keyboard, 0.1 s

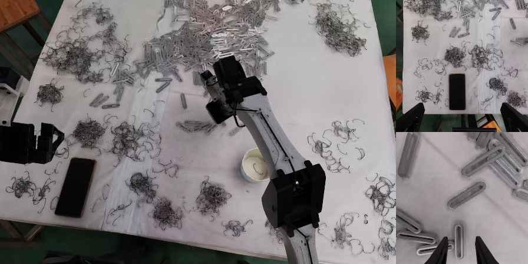R 76 726 346, -14 96 25, 84 -2 55, 35. L -308 462 169, 5 89 45, 99 1 -13, 95. Camera 761, 1 93 35, 100 -1 0

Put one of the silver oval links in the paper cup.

R> f5
